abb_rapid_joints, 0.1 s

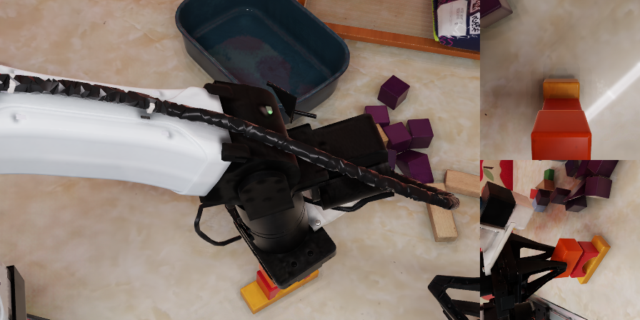R joints 65 12 23 -38 9 80, 109 -128 164, 51 73 -46, -4 -51 -86, 44. L joints -63 91 64 -51 -4 -17, 157 25 84, 15 -14 -98, -71 -71 -1, 28. Camera -128 10 699, 53 13 -84, 24 -97 0
T_ROB_R: MoveAbsJ [65.5,11.9,22.8,-38.3,9.1,79.9], vmax, fine, tool0;
T_ROB_R: g_MoveTo 44.4;
T_ROB_L: MoveAbsJ [-63.0,91.1,63.9,-51.1,-4.3,-17.3], vmax, fine, tool0;
T_ROB_L: g_MoveTo 28.3;

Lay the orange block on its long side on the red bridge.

T_ROB_R: g_MoveTo 44.2;
T_ROB_L: MoveAbsJ [-62.7,91.9,64.2,-51.4,-3.9,-17.2], vmax, fine, tool0;
T_ROB_L: g_MoveTo 48.8;
